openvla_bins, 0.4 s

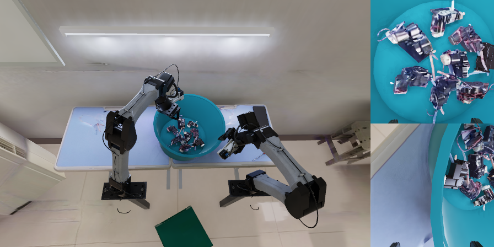R 185 94 925, -52 25 82, -62 -77 -16, 59. L -62 -38 979, 32 52 79, 74 38 -56, 60. Camera 991, 2 -49 -87

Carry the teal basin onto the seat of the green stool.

128 128 128 128 128 128 165 96 101 142 121 129 115 165
